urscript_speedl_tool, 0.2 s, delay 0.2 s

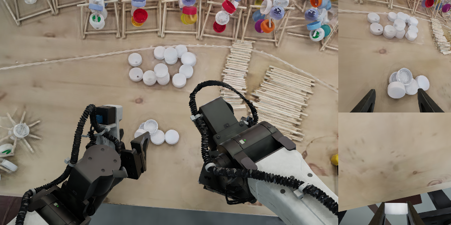R 108 641 61, 0 100 -7, 93 -3 -36, 28. L -76 647 159, 36 58 73, 93 -31 -21, 58. Camera 699, 0 95 31, 100 0 0

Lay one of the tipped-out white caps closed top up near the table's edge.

speedl(in_tool([0.000, 0.000, 0.000, -0.01, 0.01, 0.00]), a=5) # right
rq_move(194) # right
speedl(in_tool([0.001, 0.002, -0.001, 0.00, 0.00, 0.00]), a=5) # left
rq_move(101) # left
